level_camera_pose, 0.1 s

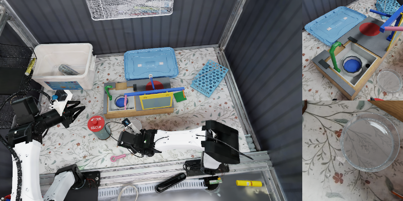R -91 850 240, -27 87 42, 79 -4 61, 40. L -306 656 321, 64 43 64, 71 0 -70, 30. Camera 923, -2 89 46, 100 2 0
R477712310473587542579496561040 L423664330564543564571500430030

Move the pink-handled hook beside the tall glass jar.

R473710305457585531559501581040 L423664331563543565571500430030
